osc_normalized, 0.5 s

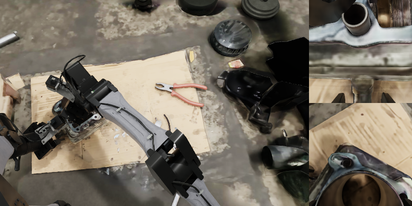R 355 278 99, 16 60 -78, 96 -28 -1, 92. L 259 335 34, 48 -33 -81, -73 -66 -16, 42. Camera 60 -12 821, 40 3 -91, 8 -100 0

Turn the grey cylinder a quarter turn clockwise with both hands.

[-0.003, 0.002, -0.001, 0.000, 0.000, 0.000, -1.00, 0.000, 0.000, 0.000, 0.000, 0.000, 0.000, 0.08]
